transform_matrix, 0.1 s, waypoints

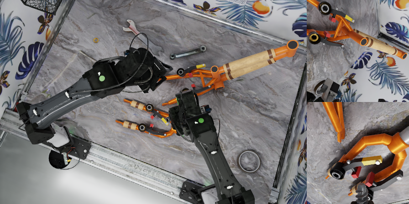R 232 -75 151, 12 36 -92, -73 -60 -33, 12. L 326 -1 324, 53 -55 -65, 65 -24 72, 39. Camera 15 -73 1181, 23 8 -97, 35 -94 0
right matrix: 0.669 -0.733 0.123 0.232 -0.718 -0.595 0.360 -0.075 -0.191 -0.329 -0.925 0.151; gripper: 0.012
left matrix: 0.553 0.647 0.525 0.326 0.802 -0.242 -0.546 -0.001 -0.226 0.723 -0.653 0.324; gripper: 0.039

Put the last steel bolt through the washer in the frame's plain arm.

right matrix: 0.597 -0.773 0.217 0.274 -0.737 -0.420 0.530 -0.064 -0.319 -0.476 -0.820 0.197; gripper: 0.000
left matrix: 0.557 0.650 0.518 0.326 0.798 -0.244 -0.552 -0.001 -0.233 0.720 -0.654 0.324; gripper: 0.040
